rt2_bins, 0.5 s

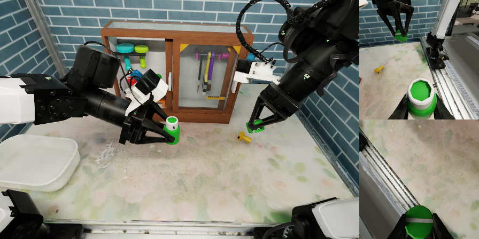R 177 -186 250, -1 44 -90, 73 -62 -30, 34. L 149 1 238, -16 -93 -33, -99 17 1, 34. Camera -118 -12 522, 74 -2 -68, 1 -100 3

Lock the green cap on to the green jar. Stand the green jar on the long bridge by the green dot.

0 123 157 146 163 97 182 255 128 128 128 128 128 128 255
